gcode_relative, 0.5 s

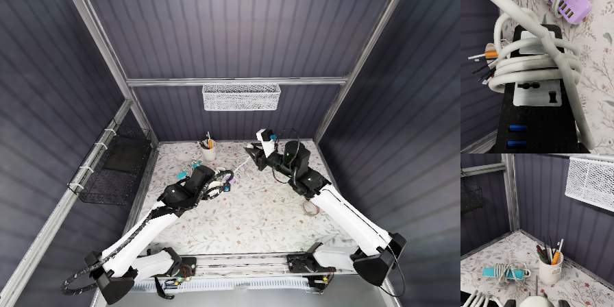R 344 -37 411, 70 70 -15, 71 -71 0, 29. L 281 154 274, 71 -8 -70, -70 4 -71, 49. Camera -86 49 912, 63 -1 -78, -2 -100 -1

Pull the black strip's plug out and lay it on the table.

T1 G91 G1 X1.6 Y-2.5 Z1.1 A0.3 B0.0 C-0.4 S0.0
T2 G91 G1 X-0.5 Y0.0 Z0.5 A0.0 B-0.2 C-0.1 S38.0
